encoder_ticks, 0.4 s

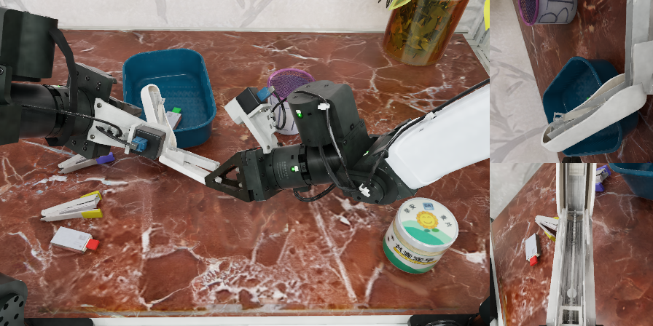R joints 49 94 33 31 -25 26, 208 47 101, 18 88 -45, 69 -44 -58, 29. L joints -22 51 35 -21 12 96, 262 164 181, 65 -48 -59, -51 30 -81, 0. Camera -164 24 571, 65 -2 -76, -1 -100 2
2607,3113,2420,2396,1759,2348,29,1803,2623,2442,1810,2187,3135,0

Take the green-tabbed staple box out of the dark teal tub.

2485,3121,2445,2390,1633,2347,0,1780,2652,2441,1838,2131,3030,15
